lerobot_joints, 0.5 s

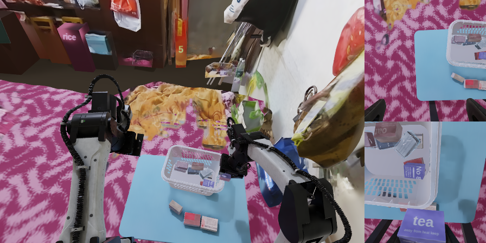R joints 17 102 81 -64 -9 24, 320 -101 209, 3 17 -98, -11 -98 -18, 44. L joints 12 78 97 -84 6 12, 277 269 403, 44 -2 -90, -3 -100 1, 94. Camera -81 64 934, 68 4 -73, 10 -99 3
{"right_j1.pos": 17.4, "right_j2.pos": 102.0, "right_j3.pos": 80.6, "right_j4.pos": -64.1, "right_j5.pos": -9.1, "right_j6.pos": 24.2, "right_grip.pos": 47, "left_j1.pos": 12.1, "left_j2.pos": 77.9, "left_j3.pos": 97.1, "left_j4.pos": -83.7, "left_j5.pos": 6.4, "left_j6.pos": 11.9, "left_grip.pos": 100}

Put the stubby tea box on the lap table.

{"right_j1.pos": 4.2, "right_j2.pos": 99.5, "right_j3.pos": 54.7, "right_j4.pos": -43.4, "right_j5.pos": -9.8, "right_j6.pos": 12.4, "right_grip.pos": 43, "left_j1.pos": 12.1, "left_j2.pos": 77.9, "left_j3.pos": 97.1, "left_j4.pos": -83.7, "left_j5.pos": 6.4, "left_j6.pos": 11.9, "left_grip.pos": 100}
